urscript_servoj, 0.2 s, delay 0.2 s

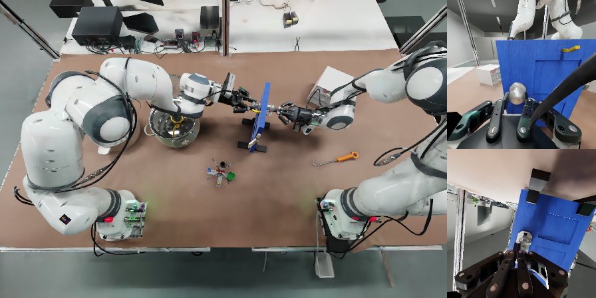R joints -2 28 6 -142 106 92 -6, 441 -229 160, 23 97 4, -94 23 -26, 0. L joints -40 40 -3 -96 -101 124 136, 450 -119 187, -19 -94 -27, -98 20 0, 38. Camera -51 22 935, 35 1 -94, 0 -100 -1
servoj([-0.0429, 0.4898, 0.1042, -2.4741, 1.8533, 1.6137, -0.1089]) # right
rq_move(254) # right
servoj([-0.7054, 0.7038, -0.0442, -1.6789, -1.7609, 2.1587, 2.3736]) # left
rq_move(142) # left

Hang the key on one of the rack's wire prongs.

servoj([-0.0414, 0.4982, 0.0744, -2.4768, 1.8076, 1.6064, -0.5849]) # right
rq_move(255) # left
